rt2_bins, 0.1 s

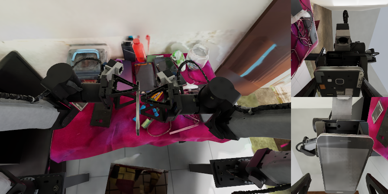R 192 -22 172, 3 100 0, -3 0 -100, 93. L 235 5 164, -8 -100 -1, 2 -2 100, 70. Camera 46 1 558, 41 -6 -91, -8 -100 4

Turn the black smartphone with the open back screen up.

0 128 129 128 128 129 128 0 128 128 128 128 128 128 93
